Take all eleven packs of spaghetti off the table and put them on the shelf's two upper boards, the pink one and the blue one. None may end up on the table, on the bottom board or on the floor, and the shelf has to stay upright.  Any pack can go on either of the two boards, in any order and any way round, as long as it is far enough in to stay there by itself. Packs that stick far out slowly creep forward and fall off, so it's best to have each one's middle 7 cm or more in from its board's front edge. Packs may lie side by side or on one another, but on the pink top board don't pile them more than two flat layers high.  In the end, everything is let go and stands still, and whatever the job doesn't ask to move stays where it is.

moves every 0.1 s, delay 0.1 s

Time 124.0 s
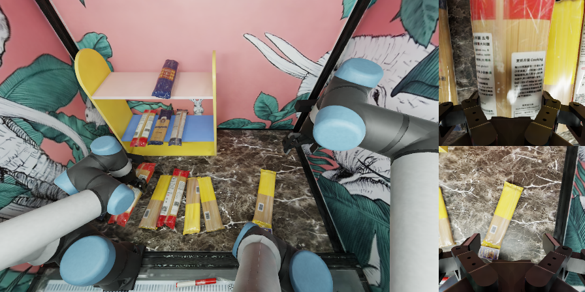C551 R568615337499600509600500509084 L407676332498600493598501482066

L518412540500497500490
L514404535
L510399529500497499490
L506397521
L502399512501497500490
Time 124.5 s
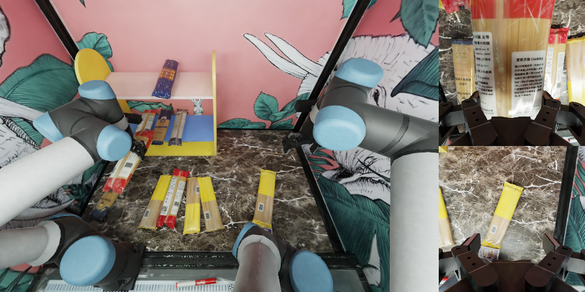C551 R568615337499600509600500509084 L414635347499600493599500485066

L498406503
L495417498500497500490
L494431494
L494447494
L495467495
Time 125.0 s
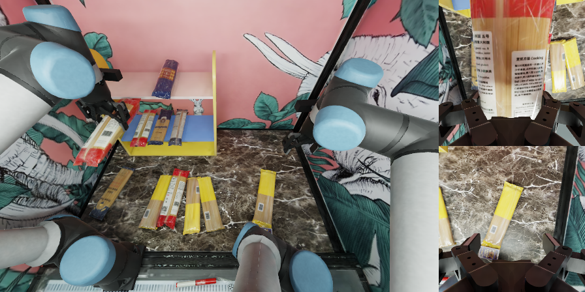C551 R568615337499600509600500509084 L413597347499600492599500488066

L497485499
L499496500
hold
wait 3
L501497506501499500490
L505492521
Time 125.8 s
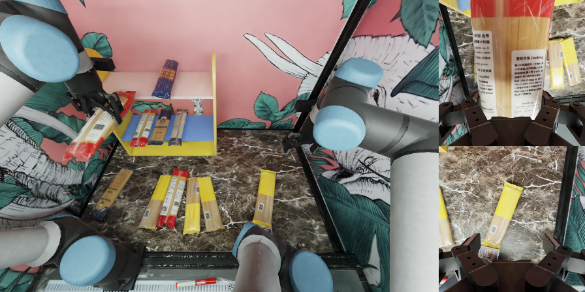C551 R568615337499600509600500509084 L412591347499600493599500488066

L510485542500497500490
L514481564500496500490
L516482581500495500490
L515488594500496500490
L513497600500496500490
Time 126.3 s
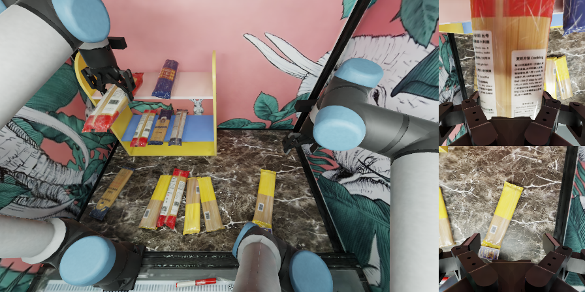C551 R568615337499600509600500509084 L417584371499600493600500493066

L509507600500495500490
L505515593500495500490
L501518581500496500490
L498518562500497500490
L498514539
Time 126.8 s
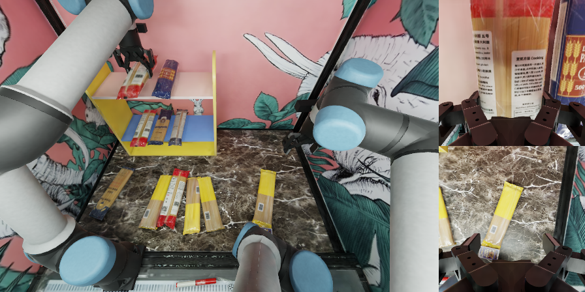C551 R568615337499600509600500509084 L421588412500600493600500500066

L498507517
L499502505
hold
hold
hold
